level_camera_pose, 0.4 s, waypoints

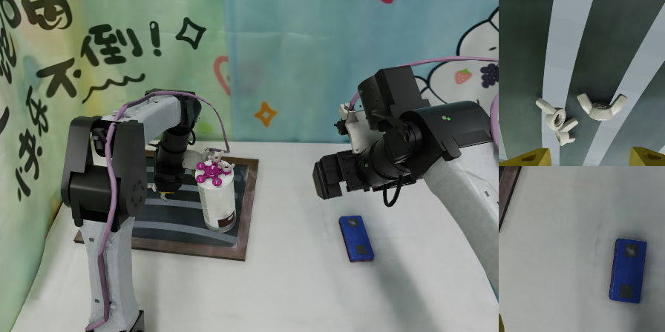R 172 465 370, -10 89 45, 97 0 23, 90. L -209 660 525, -31 95 1, 15 6 -99, 41. Camera 726, -1 76 65, 100 1 0
R543616342490589545597500523090 L448665381469595501515506401041

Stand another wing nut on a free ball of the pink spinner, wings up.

L447668379466594497512501401041
